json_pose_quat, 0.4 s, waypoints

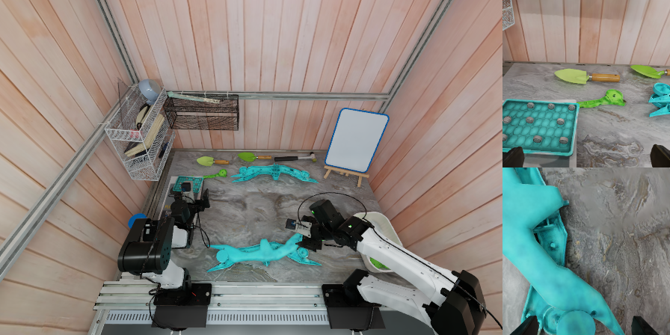R 184 -125 126, 27 44 -86, 96 -21 19, 66. L 377 305 128, 98 -6 -18, -4 -100 7, 93. Camera -128 67 886, 65 -1 -76, 0 -100 1
{"right": {"position": [0.184, -0.125, 0.126], "rotation": [0.084, -0.735, -0.623, -0.255], "gripper": 0.066}, "left": {"position": [0.377, 0.305, 0.128], "rotation": [0.041, 0.770, 0.005, 0.637], "gripper": 0.093}}

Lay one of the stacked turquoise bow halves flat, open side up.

{"right": {"position": [0.145, -0.079, 0.130], "rotation": [0.125, -0.653, -0.735, -0.134]}}
